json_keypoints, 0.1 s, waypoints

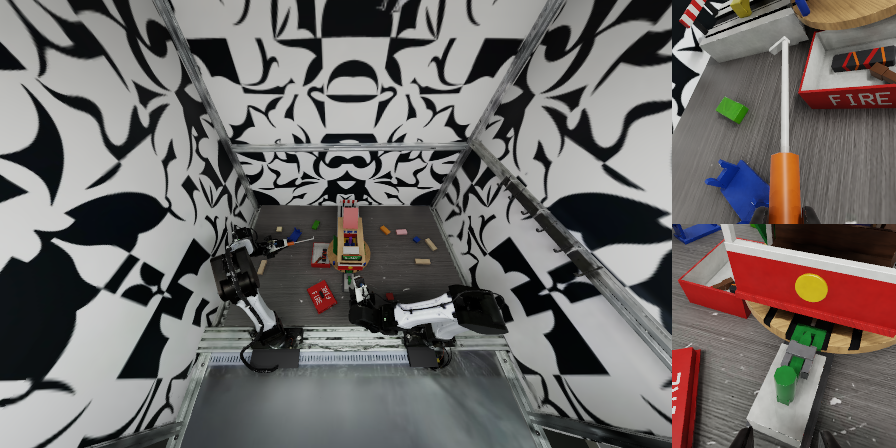R 169 -8 99, 83 30 -47, 34 -94 0, 31. L 384 316 113, 47 -75 -47, -84 -21 -50, 15. Camera -116 79 904, 62 -1 -78, -1 -100 1
{"right": {"points": [69.1, -44.0, 155.6, 159.9, 15.9, 98.8, 177.3, -32.2, 98.9]}, "left": {"points": [327.5, 405.7, 169.5, 369.1, 312.2, 104.3, 398.8, 319.7, 122.1]}}

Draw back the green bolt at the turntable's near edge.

{"right": {"points": [89.4, -34.7, 145.5, 179.7, 26.1, 88.8, 197.6, -22.8, 88.7]}, "left": {"points": [327.8, 405.7, 169.5, 375.3, 313.7, 107.9, 392.1, 317.9, 117.9]}}
